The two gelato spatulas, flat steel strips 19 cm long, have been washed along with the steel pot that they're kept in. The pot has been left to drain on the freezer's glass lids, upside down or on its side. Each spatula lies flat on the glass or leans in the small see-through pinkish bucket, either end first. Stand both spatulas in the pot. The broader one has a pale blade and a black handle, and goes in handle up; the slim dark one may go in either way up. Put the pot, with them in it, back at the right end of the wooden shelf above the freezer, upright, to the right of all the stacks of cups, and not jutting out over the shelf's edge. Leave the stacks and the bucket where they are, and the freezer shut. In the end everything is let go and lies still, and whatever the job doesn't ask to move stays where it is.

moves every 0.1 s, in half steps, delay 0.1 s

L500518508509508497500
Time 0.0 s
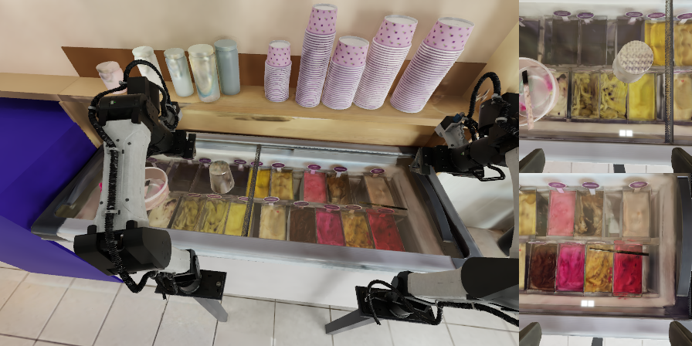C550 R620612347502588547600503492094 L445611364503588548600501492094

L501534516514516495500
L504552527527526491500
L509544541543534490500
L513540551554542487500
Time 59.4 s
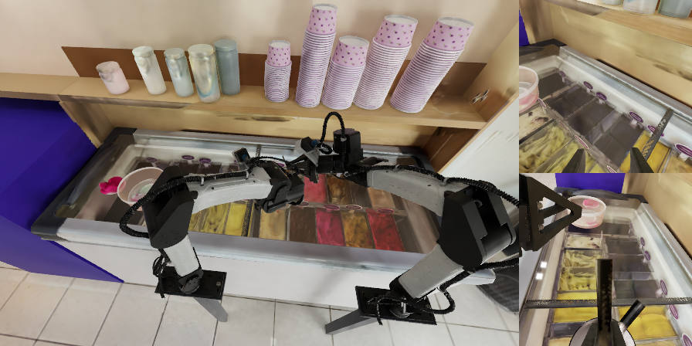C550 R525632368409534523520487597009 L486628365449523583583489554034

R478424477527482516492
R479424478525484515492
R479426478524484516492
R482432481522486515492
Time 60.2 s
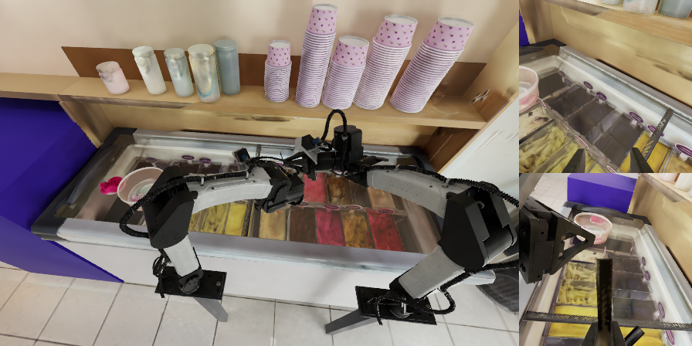C550 R522624366405525519513479597009 L486628365449523583583489554034

R503494500
R501506501
R501508501
R501508501
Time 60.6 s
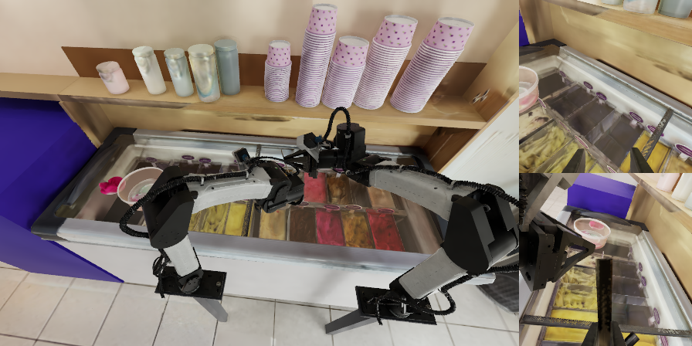C550 R522621365405523519513476596009 L486628365449523583583489554034

R501508501
R501508501
R501508501
R501508501
R501508501
R501508501
R500524506493502496492
R498540510489502494492
R495564518483502491492
R492588524478502488492
R492608530473504487492
R494614528471504487492
R495608527473504487492
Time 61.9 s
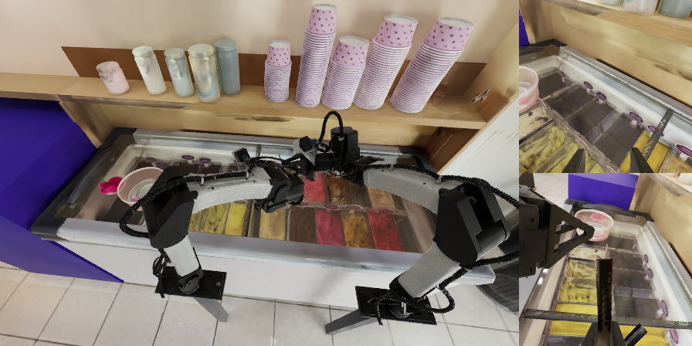C550 R521630367406528517513482598009 L486628365449523583583489554034

R497608525475504488492
R497608525475504488492
R498606527475502488492
R498594524478502491492
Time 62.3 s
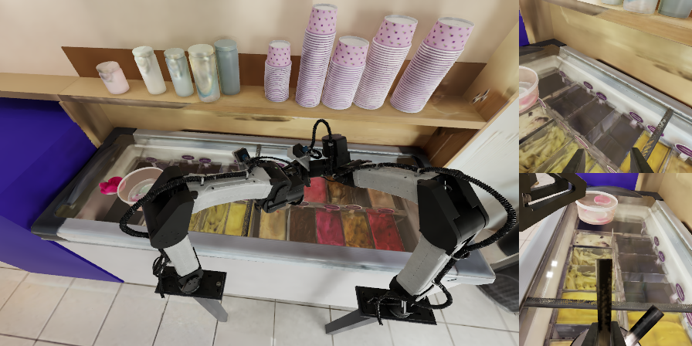C550 R520643370407534515513492599009 L486628365449523583583489554034

R498584524480502491492
R500568517483502494492
R500556514486502494492
R501544510487502495492
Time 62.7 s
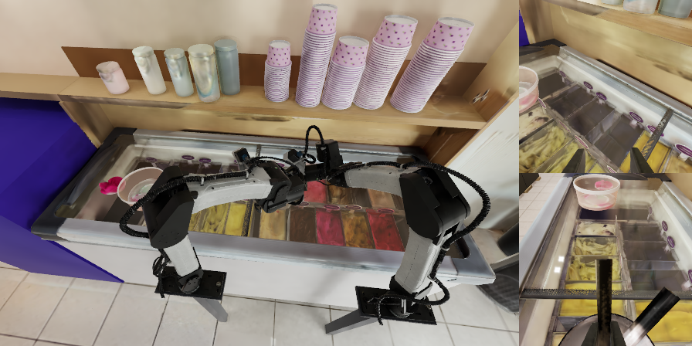C550 R519652372408538512512498599009 L486628365449523583583489554034

R501536510490502496492
R503532509492502497526
R503534509492502497526
R503534506490502496520
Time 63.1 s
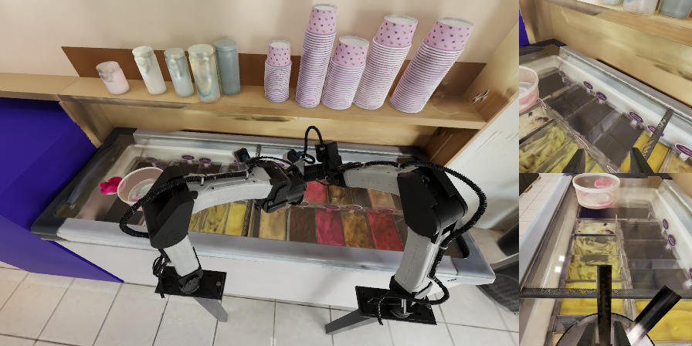C550 R519653372409539512512498599023 L486628365449523583583489554034

R503534506490502496500
R503532506492502497500
R506524503493502498500
R521506502496506498500
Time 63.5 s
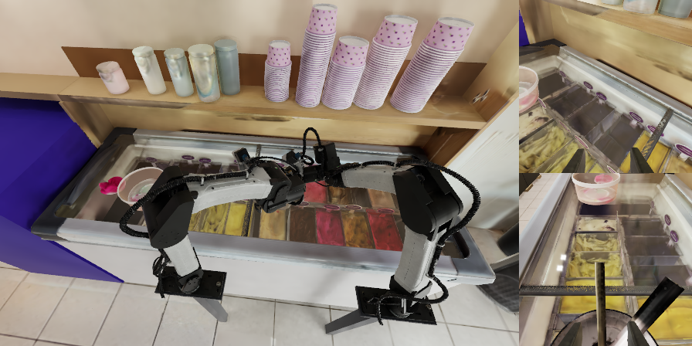C550 R519656372409540511512501599033 L486628365449523583583489554034

R538492499499510499500
R560482496500514500500
R575472486501516501500
R581462481504516507500
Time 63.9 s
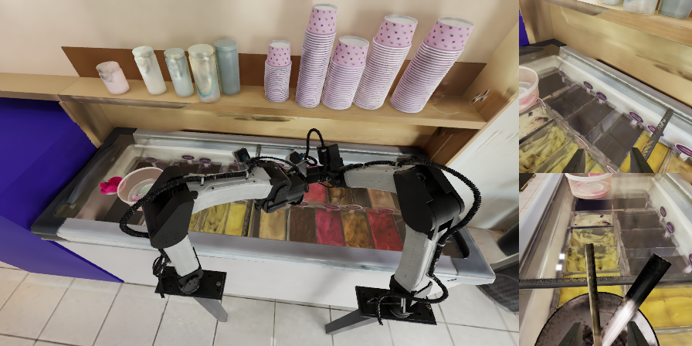C550 R524658374410541514517503598033 L486628365449523583583489554034

R580458482507516513500
R577474482507512524540
R571486479506506533540
R558496477509502538540
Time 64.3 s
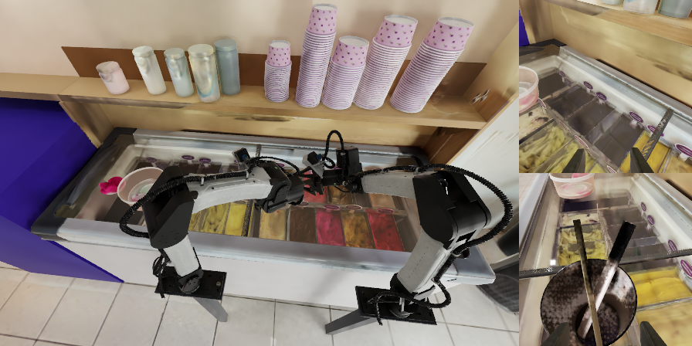C550 R538657373411538524528505596062 L486628365449523583583489554034

R546496478513498540522
R524508482513494534512
R513528482511492526500
R505540482508492520500
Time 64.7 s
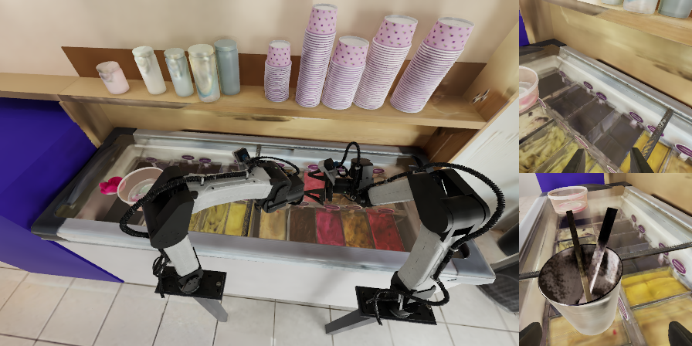C550 R546662373407524529532508594093 L486628365449523583583489554034

R502542482510494516500
R502526482510494513500
R502522482510494510500
R500518483510494510500
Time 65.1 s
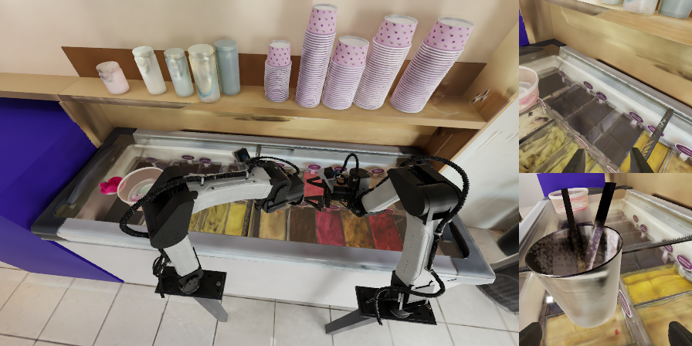C550 R547671373406519529531510595093 L486628365449523583583489554034

R500526480507494507500
R498526480503494506500
R493516481503492506500
R490510481504492504500
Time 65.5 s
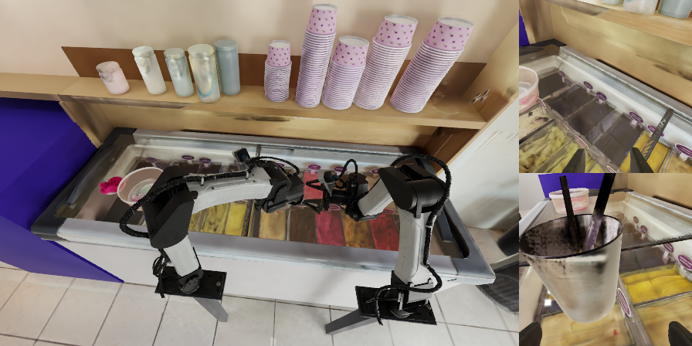C550 R547675373406516529530509595093 L486628365449523583583489554034

R489510483503492503500
R485506484503492503500
R483504488503490503500
R480504488503490503500
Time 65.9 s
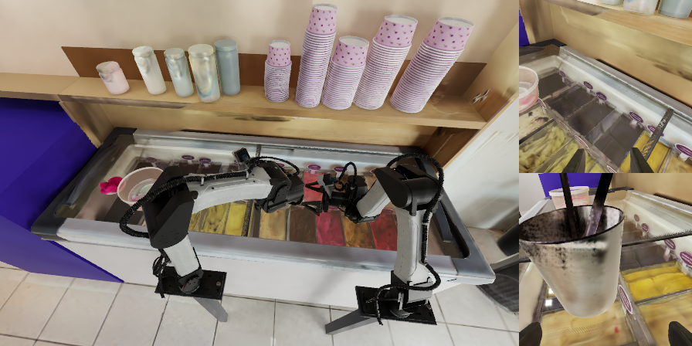C550 R546678372405516529530509595093 L486628365449523583583489554034

R482500487503490503500
R485496484503492503500
R489494486503492503500
R489494486503492503500
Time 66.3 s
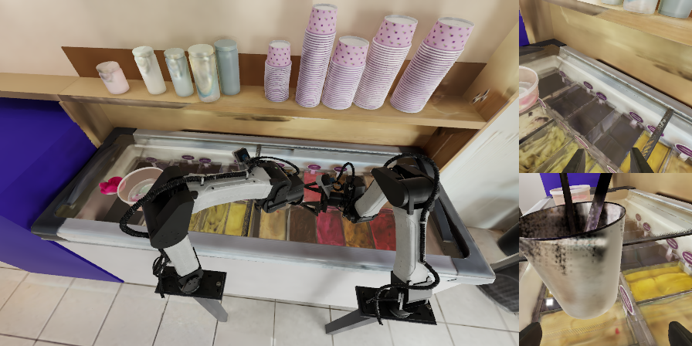C550 R545679373405516528529509595093 L486628365449523583583489554034

R489494486503492503500
R490494484503492503500
R492496486503494503500
R496498490
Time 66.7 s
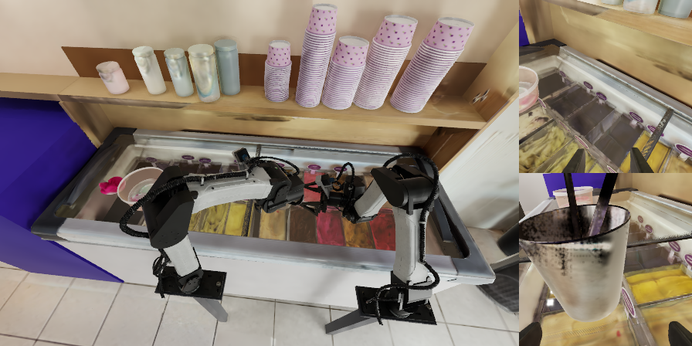C550 R544678372405514526527508596093 L486628365449523583583489554034

R499502493
R500502494
R502504496
R502504496
